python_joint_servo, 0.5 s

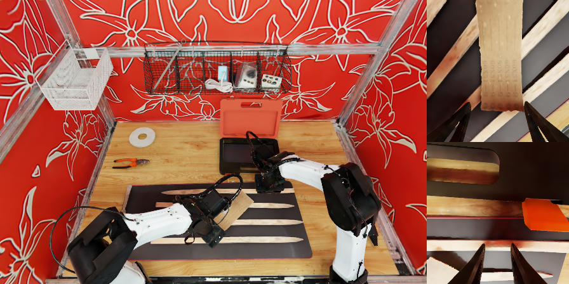R joints 29 113 74 -43 5 28, 348 -132 20, 18 -2 -98, 0 -100 2, 38. L joints -50 85 42 -31 -2 -2, 188 88 29, 19 -19 -96, -73 -69 -1, 84. Camera -124 69 875, 65 0 -76, -1 -100 -1
right.servo_j([0.513, 1.974, 1.298, -0.748, 0.094, 0.483])
right.gripper.move(0.038)
left.servo_j([-0.866, 1.492, 0.737, -0.537, -0.026, -0.039])
left.gripper.move(0.084)

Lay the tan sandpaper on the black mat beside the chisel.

right.servo_j([0.513, 1.978, 1.260, -0.706, 0.093, 0.488])
right.gripper.move(0.037)
left.servo_j([-0.870, 1.413, 0.616, -0.312, -0.030, -0.058])
